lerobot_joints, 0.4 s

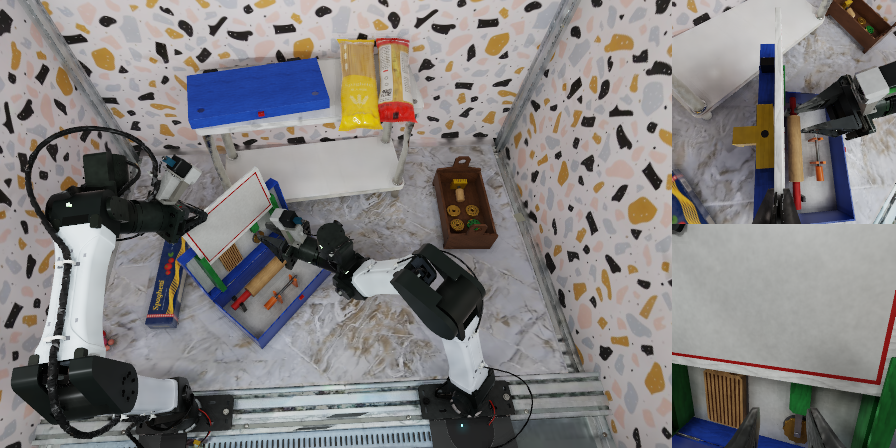R joints 45 116 58 55 -17 1, 354 123 166, 47 88 -4, 88 -47 -2, 32. L joints 6 83 90 -69 39 34, 326 234 285, 43 -60 -68, -66 -72 21, 5. Camera -121 -12 949, 53 -3 -85, -5 -100 0
{"right_j1.pos": 45.0, "right_j2.pos": 116.2, "right_j3.pos": 58.0, "right_j4.pos": 55.4, "right_j5.pos": -17.2, "right_j6.pos": 0.8, "right_grip.pos": 34, "left_j1.pos": 6.2, "left_j2.pos": 82.6, "left_j3.pos": 89.6, "left_j4.pos": -69.4, "left_j5.pos": 38.8, "left_j6.pos": 33.7, "left_grip.pos": 5}

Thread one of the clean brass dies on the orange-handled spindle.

{"right_j1.pos": 45.0, "right_j2.pos": 116.2, "right_j3.pos": 58.0, "right_j4.pos": 55.4, "right_j5.pos": -17.2, "right_j6.pos": 0.8, "right_grip.pos": 35, "left_j1.pos": 5.1, "left_j2.pos": 81.6, "left_j3.pos": 85.0, "left_j4.pos": -65.9, "left_j5.pos": 37.2, "left_j6.pos": 33.4, "left_grip.pos": 0}
